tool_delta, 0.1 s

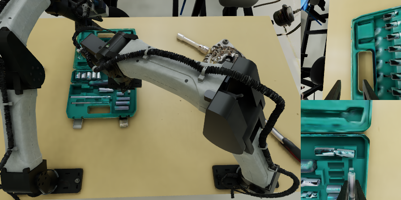R -74 506 247, 0 97 23, 100 -1 4, 11. L -200 488 504, 57 77 29, 3 33 -94, 34. Camera 554, 1 94 34, 100 -1 0

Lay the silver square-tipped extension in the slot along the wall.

R500499515501501500495 L490505531498498498501
